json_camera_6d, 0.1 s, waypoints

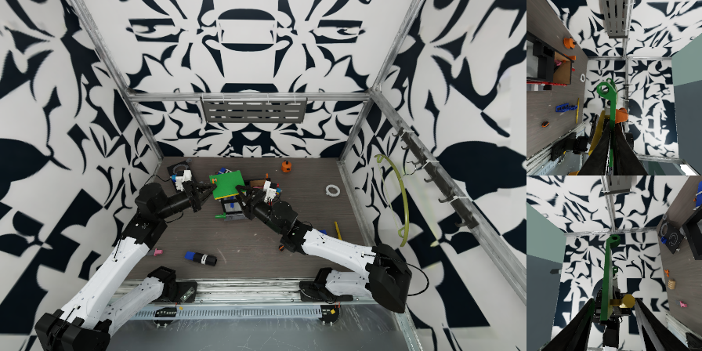R -84 60 672, -78 -54 32, -12 63 77, 52. L -172 41 664, 82 -38 42, 11 -63 -77, 6. Camera 891, 1 -63 -77
{"right": {"position": [-0.084, 0.060, 0.672], "rotation": [0.619, -0.558, 0.553, -0.119, 0.629, 0.768], "gripper": 0.052}, "left": {"position": [-0.172, 0.041, 0.664], "rotation": [-0.559, -0.681, 0.473, 0.110, -0.626, -0.772], "gripper": 0.006}}

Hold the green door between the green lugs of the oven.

{"right": {"position": [-0.084, 0.064, 0.675], "rotation": [0.623, -0.554, 0.553, -0.111, 0.637, 0.763], "gripper": 0.052}, "left": {"position": [-0.176, 0.038, 0.668], "rotation": [-0.590, -0.665, 0.458, 0.116, -0.631, -0.767], "gripper": 0.000}}
